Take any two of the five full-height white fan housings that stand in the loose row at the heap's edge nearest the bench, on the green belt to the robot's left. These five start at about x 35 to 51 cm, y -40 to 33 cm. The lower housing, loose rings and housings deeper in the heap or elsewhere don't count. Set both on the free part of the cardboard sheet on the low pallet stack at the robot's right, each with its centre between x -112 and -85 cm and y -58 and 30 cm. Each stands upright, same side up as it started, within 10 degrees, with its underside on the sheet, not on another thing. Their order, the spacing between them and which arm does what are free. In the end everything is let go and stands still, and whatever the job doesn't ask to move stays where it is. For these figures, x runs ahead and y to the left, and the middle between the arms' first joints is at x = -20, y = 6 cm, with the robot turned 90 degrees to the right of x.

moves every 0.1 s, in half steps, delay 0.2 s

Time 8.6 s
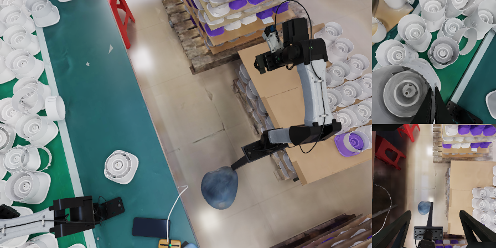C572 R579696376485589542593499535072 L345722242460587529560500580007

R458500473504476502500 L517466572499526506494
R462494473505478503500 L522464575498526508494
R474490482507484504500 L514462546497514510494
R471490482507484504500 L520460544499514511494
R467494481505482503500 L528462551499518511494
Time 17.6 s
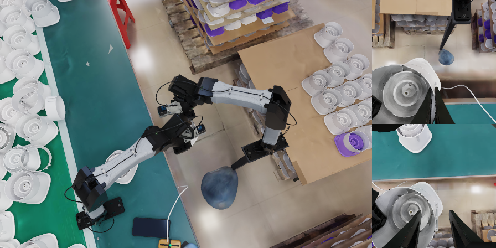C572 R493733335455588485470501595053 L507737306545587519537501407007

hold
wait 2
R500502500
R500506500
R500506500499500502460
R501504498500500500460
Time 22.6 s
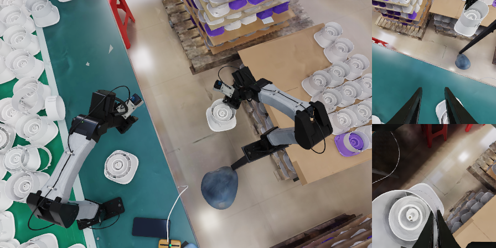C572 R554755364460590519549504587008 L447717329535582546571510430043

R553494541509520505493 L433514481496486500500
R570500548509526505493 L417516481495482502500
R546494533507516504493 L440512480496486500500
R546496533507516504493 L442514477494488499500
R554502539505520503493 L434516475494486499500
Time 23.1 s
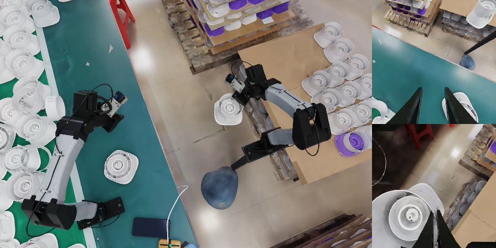C572 R565757370463589527563502578008 L435718330530582550577511437043

R570508548505526503493 L419516473494482499500
R547506531504516502493 L444514473494486499500
R548506530504516502493 L448516470494488499500
R556506536504520502493 L440518468494486499500
R571512546504526502493 L421520465494480499500
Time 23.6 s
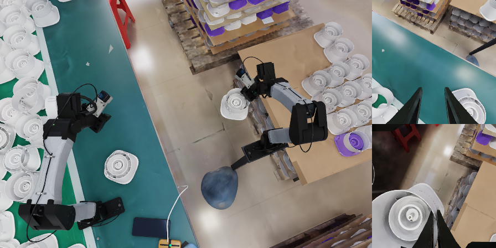C572 R575760377468589534575502566008 L422719330524582552582511444043

R549504532504516502493 L446516469495486497500
R549502535504516502493 L450516467495486497500
R558502544506520501493 L445518462495486497500
R572504556506526501493 L427520457495480497500
R550492547509518500493 L451516463495486497500
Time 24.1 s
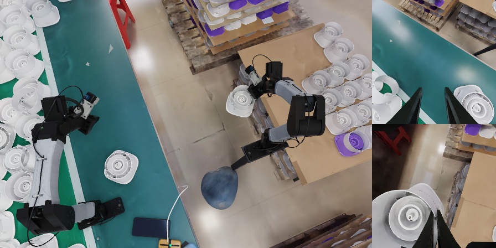C572 R587766382474589536585503553008 L407720328518582554588511454043

R553486555509518500493 L454518462495486497500
R564484567512522499493 L450520458495486497500
R581490574512530499493 L433522451495480497500
R560484558512522499493 L456518459496486495500
R560486558510522498493 L460518456496486495500
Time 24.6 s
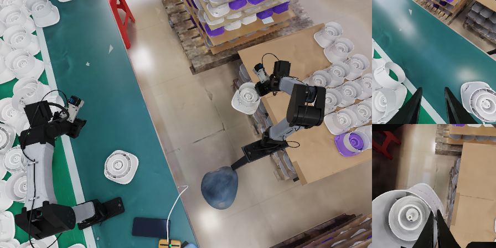C572 R596770387478590539591504541008 L395722325512583555592512463043

R568488565510524498493 L454520454496486495500
R585492574511530497493 L440522446496482495500
R567486558511524497493 L462518455496486495500
R567488558509524496493 L466520453496486495500
R574490561508526497493 L463520447496484495500
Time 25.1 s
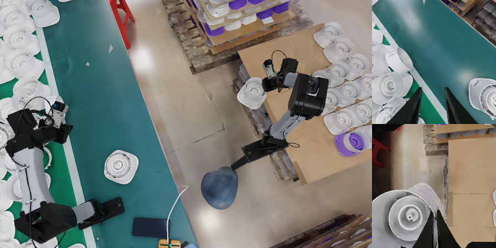C572 R606774394485589542596504528008 L383724320505583555596512473043

R591494572509530496493 L448524439494480495500
R573486559509524496493 L469520452497486494500
R571488558509524496493 L472522449497486494500
R577492561511526497493 L470524441495484493500
R593498569509530496493 L456524434497480494500
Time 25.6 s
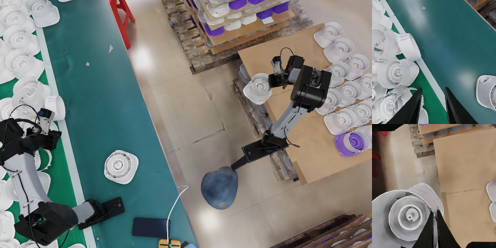C572 R617778401491590543599504513008 L371726312499584555598511484043

R574490552509524496493 L477520449497486494500
R573490554509524496493 L480522447497486492500
R579494560509526496493 L477524441497484492500
R595500568509530496493 L466528428497478492500
R577492552508524493493 L485522447497486492500
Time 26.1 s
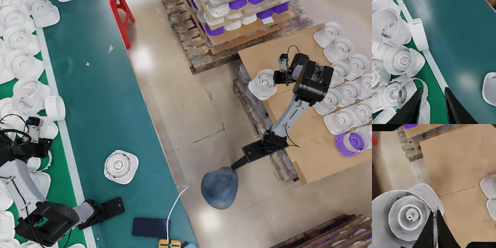C572 R628783409497590544600504498008 L361728303493584553599510496043

R578492550508524493493 L489522444497486492500
R581496556508526493493 L487524439497484492500
R597504564507530495493 L479528424497478492500
R579496548507526495493 L493524444497486492500
R578498545507526495493 L496524444500486491500
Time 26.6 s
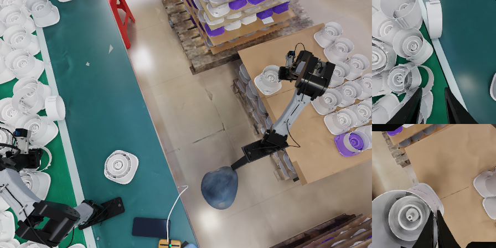C572 R639789417505590544599503484008 L352731293488585551599509508043

R580504549507526495493 L497526437501484489500
R594512558507530495493 L491532423499478488500
R576502540505524494493 L502524445500486491500
R572502535505524494493 L509524448500486491500
R568502538505522494493 L510526447501486489500
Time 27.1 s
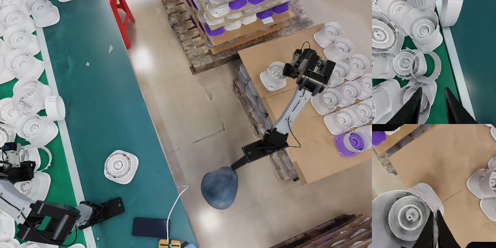C572 R648796423511590543596502471008 L346734282484586549598508519043

R560498536507518495493 L512524455501486489500
R557502525505518494493 L515524458501488489500
R555500524505518494493 L519524463501488489500
R555498529507518495493 L519524460501488489500
R550490526507514495493 L521520473501492489500
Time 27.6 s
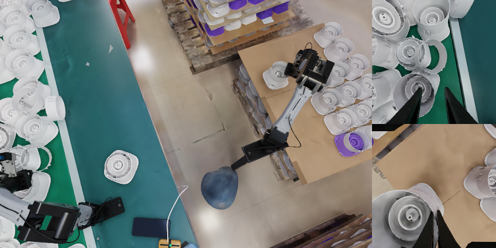C572 R653802427515590541593502463008 L344737274481586547596506527043

R544488523507512495493 L524518476502492492500
R543486522508512493493 L525518479503494490500
R541488521506512492493 L525520477503492490500
R541490521506512492493 L523518478503492490500
R540490523508512493493 L525520479501492489500
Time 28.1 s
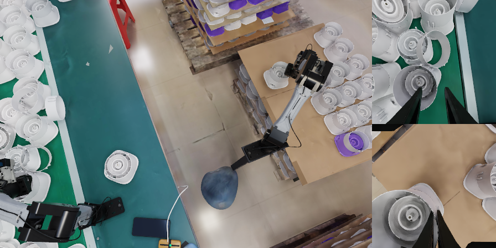C572 R654805427516590540591502459008 L344738270481586547595505531043

R540488523508510493493 L525518479503492490500
R537484524508510493493 L524518483503494490500
R537478524508508493493 L526516489502496492500
R537472524509506491493 L525512495502496492500
R537470524509506491493 L525512495502496492500
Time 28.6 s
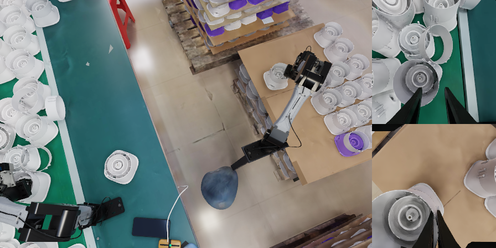C572 R655808427517590539590502456008 L343740267480587546594504533043

R535470523508506493493 L525512495502496492500
R534472522508506493493 L525512495502496492500
R534472522508504493493 L525512495502496492500
R535472520506504492493 L525512495502496492500
R535472520506504492493 L525510495502496492500
R535472520506504492493 L518506496503496495500
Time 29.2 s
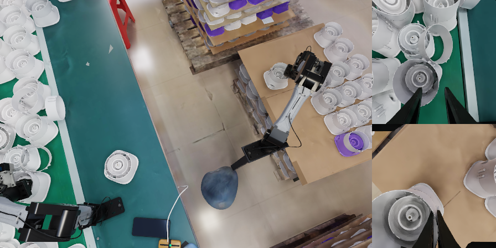C572 R655808428517590540590502456008 L345741267481587546594503533043

R535472520506504492493 L510502498
R533472519506504492493 L510504498
R528478515505504494493 L510504498501496494500
R524482510505504496493 L510504498501496494500
R524482510505504496493 L505502498
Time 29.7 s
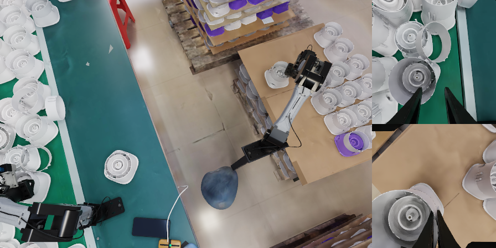C572 R656807429518589541590502456008 L346741267481587546594502533043

R524482510505504496493 L505502498
R524482510505504496493 L505502498
R524482510505504496493 L504502500
R524482510505504496493 L504502500
R520484508505504496493 L505502498
R512490506 L505502498
R504494505 L505502498
R502494505 L504502500
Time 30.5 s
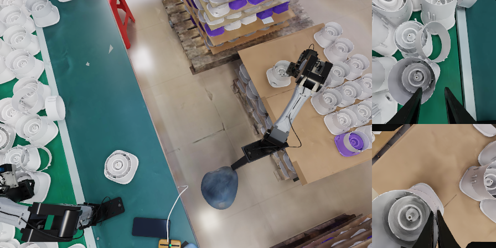C572 R659806430521589541589501454008 L346741267482587546594502533043

R502494505 L504502500
R502494505 L504502500
R502494505 L504502500
R502494505 L503502499
R500494504 L504502500
R500494504 L504502500
R501496503 L504502500
R501496503 L504502500
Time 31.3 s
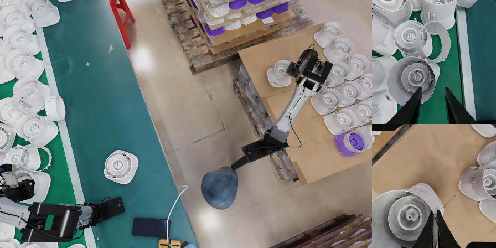C572 R659805430521588542589501454008 L346741267482587546594502534043

R501496503 L504502500
R501496503 L503502499
R501496503
R501496503
R499496502
R499496502
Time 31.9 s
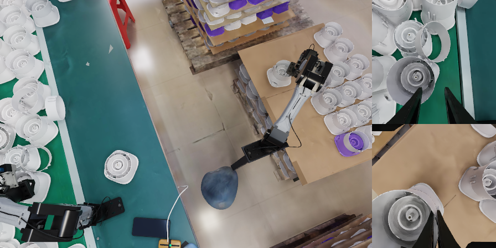C572 R659805430521588543589501454008 L346741267483587547594500535043

R499496502
hold
R499526502 L499516506
R499548502 L496526512
R497566496 L494530515
R491574486494498503493 L491532518
R491564486494498503493 L492536519
R496546495 L495536518
R498528499 L495528513
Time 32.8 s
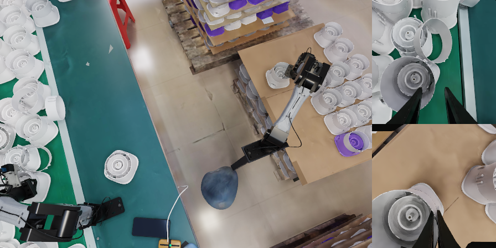C572 R659816430521588542589501454008 L346746269482586547593500536043

R500524500 L494524512
R497526496 L494524512
R497530494 L494526512
R495532493 L494528511
R495532493 L494528511
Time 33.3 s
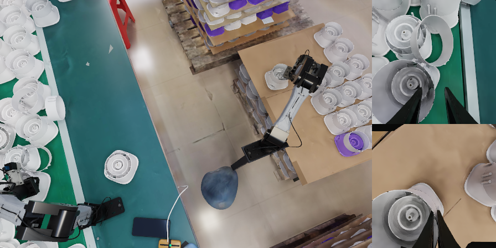C572 R659818431522588543589501454008 L345749270482586548593499536043

R497530494 L494526511
R497522494 L496520507
R497518494 L495516504
R497512494 L494512503
R496512495 L494512503
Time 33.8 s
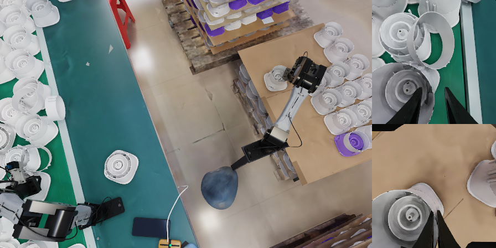C572 R659821431521588543589501454008 L345752272483586548593499536043

R497512494 L494512503
R497512494 L494510503495502502500
R497512494 L494510503495502502500
R497512494 L495510502495502502500
R497512494 L495510502495502502500
R497512494 L495510502495502502500
R497510496 L495510502495502502500
R499504497 L495510502495502502500
R499504497 L496510500
R499504497 L496508498
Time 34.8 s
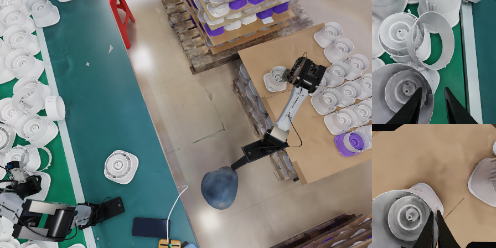C572 R659823430521588542589501454008 L345752272483586547593499536043

L498504499
R499504497
R499504497
R499502497
R499504497
R499504497
hold
R499504497500500500539 L500500500500502500460
R499502497500500500539 L500500500500502500460
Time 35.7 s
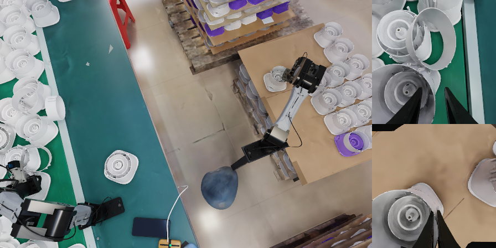C572 R659823430521588542589501454008 L344753272483587546593500536043

R497504496497500501525 L500500500502500501483
R497506494 L500500500500500500494
R497506494 L500500500500502500494
R494508490 L500500500500502500494
R498480499500500500500 L507490486
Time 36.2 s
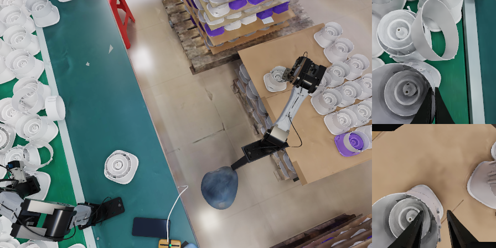C572 R660822431522587543589501454045 L344753272482587546593500536007

R504450509503500499500 L515480472
R509424518505500498500 L519468463
R511422522506500497500 L515468467
R508376524509494496500 L502434474503502511494
R498344517506488497500 L496398478503504515494
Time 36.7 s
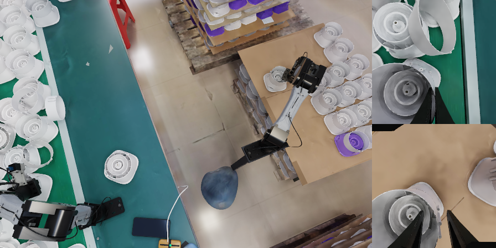C572 R659819431521589542589501454045 L349752267487588545593495536007

R479322509506484497500 L485358485506504519494
R466320505508480497500 L468336497507504526494
R443338493504478500500 L471336503508504524494
R428356483502476501500 L478340504508504520494
R425390483499478502500 L482384504506502519494
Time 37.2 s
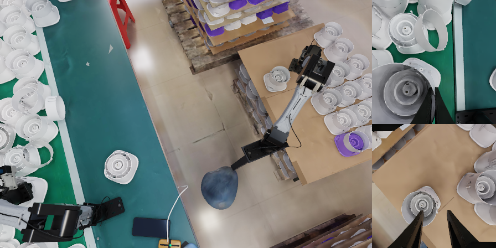C572 R659792431519588544591500460045 L349733265488589544593495536007

R435416491502480501500 L482430504507502517494
R448440491502486501500 L492468503506502510494
R456456484499488502500 L495472502505502507494
R458460485499490502500 L495472502505502507494
R463458489502490501500 L495472502505502507494
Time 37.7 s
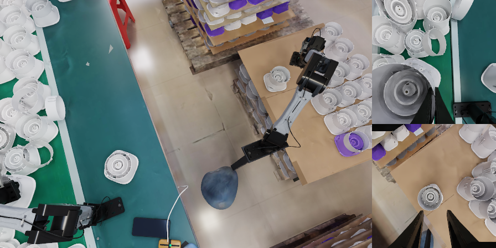C572 R651779429515588545595500468045 L348722265484588544593499536007

R463456492502492501500 L495472502505502507494
R464458490502492501500 L495472502505502507494
R464460490502492501500 L494476503505502507494
R464460490501492503500 L495478502505502507494
R469466490501492503500 L495478502505502507494
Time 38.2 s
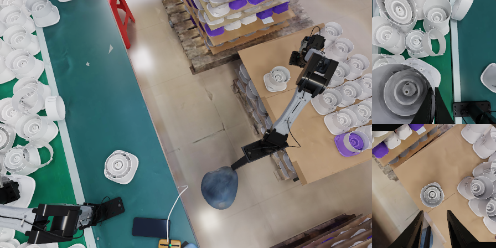C572 R648775429514588544595500470045 L348721265484588544593499536007

R471470494502494501500 L495478502505502507494
R475472496504494502500 L495478502505502507494
R476472494504494502500 L494478503505502507494
R476472494504494502500 L496480503504502505494
R478472495 L498484504504502505494
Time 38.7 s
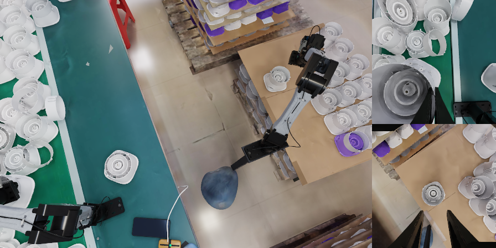C572 R647774428513589544596500471045 L347721265483588545594500535007

R476472494 L498484504504502505494
R479472493 L498486504504502505494
R479472493 L496486503
R479472493 L496486503
R479472493 L496488503
R479472493 L496488503
R481474497 L497488501
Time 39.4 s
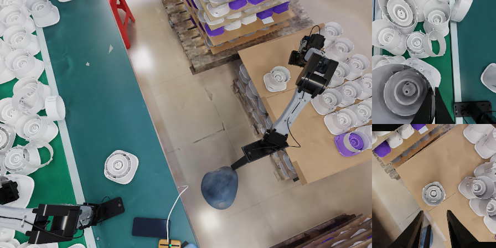C572 R647774428513589544596501471045 L348720265483587545594500535007

R487486500 L497488501
R490498497 L496488503
R494506495 L498488504
R494506495 L498488504
R494506495 L496488503
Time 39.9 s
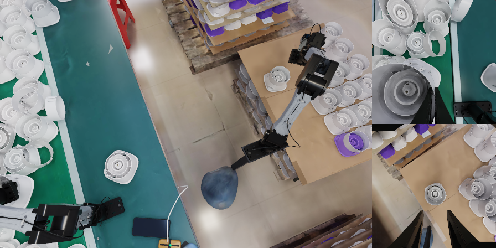C572 R645770428512588546596501473045 L347720265483587546594500535007

R494506495 L498488504
R496504495 L498488504
L496488503
L498488504
L498488504
L498488504
R483486493500494500507 L506484523503506504494
R467470485500488500507 L515480544503512504494
R449456478501480498500 L531476561503518504494
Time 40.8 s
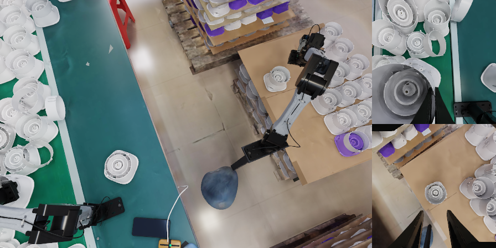C572 R643771426511589545597502474050 L348720266484587546594500533007

R441448476504474497500 L543476565503518504494
R436450471503472499500 L548476564503518504494
R458470480501480498500 L536476539503510504494
R457476478501480498500 L540478535501510503494
R448478470500478500500 L550480538501512503494
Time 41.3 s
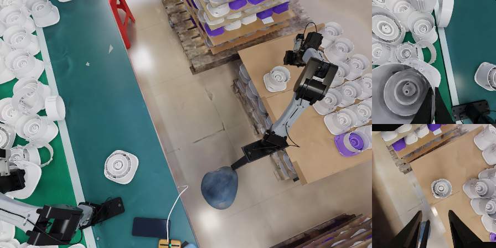C572 R633761421505588547599501488052 L355718277491587549598500519007

R435472461499472502500 L563478549500516504494
R455474479502480501500 L546482529500508504494
R455474479503478499500 L548488525499508502494
R448480470500478500500 L554494526497510501494
R433476460499472502500 L568494534497516501494
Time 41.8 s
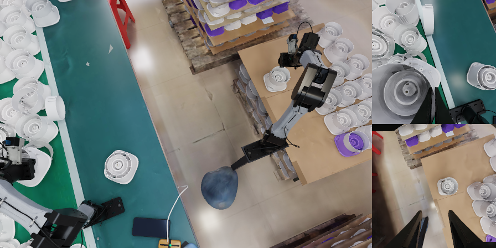C572 R624755415499588548600501501052 L364715285495586551600501508007

R453478478502480501500 L552496518497508501494
R454478476502480501500 L552500514497508501494
R447482468500478500500 L560506515496510500494
R434480458497472501500 L573506525496516500494
R454482476500478500500 L550506513496508500494
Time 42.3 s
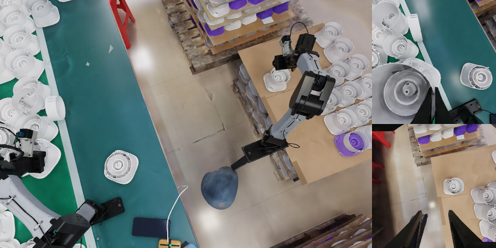C572 R612749406490588546598501518052 L378713293503586551600501493007

R455484479502478501500 L548506512497508501494
R447486468500476500500 L556508514496510503494
R432482458499472502500 L571508519496514503494
R452484475502480501500 L547506509499506502494
R454484476502480501500 L545508508497506501494
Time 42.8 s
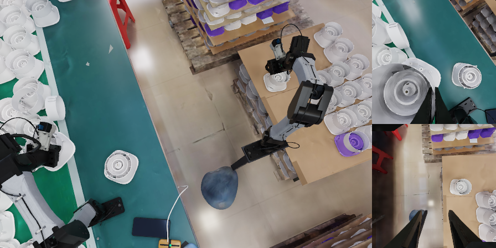C572 R602744400483588544594501533052 L390713298510586550598501480007

R447490468497476501500 L553510510496510503494
R434484458497472501500 L569510516498514504494
R454486476499480502500 L546510506498506504494
R455486474499480502500 L546510504498506504494
R447490468497476501500 L553510507498508504494
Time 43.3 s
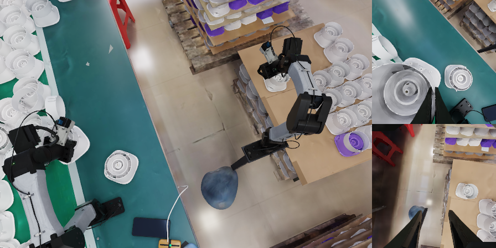C572 R591738392476588542588501548052 L404714301516586548595500468007

R433482460499470502500 L567512510498514504494
R455488474499480502500 L543510504498506504494
R455490474499480502500 L542514502496504503494
R447492468497476501500 L552516505498506504494
R432484458497470501500 L566518508498512504494
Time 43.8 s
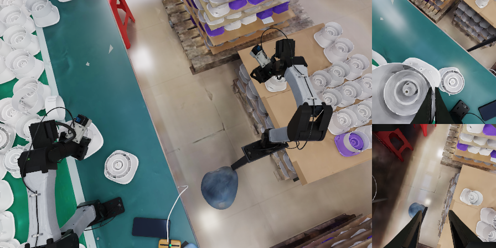C572 R581734385470588537578501562052 L416714303522586546590500456007

R453488473499480502500 L541516503495506504494
R454488476499480502500 L541518503495504504494
R447486472497478501500 L550522508497508505494
R432480462500472500500 L565522509498512504494
R453480482502480501500 L540522505495504504494
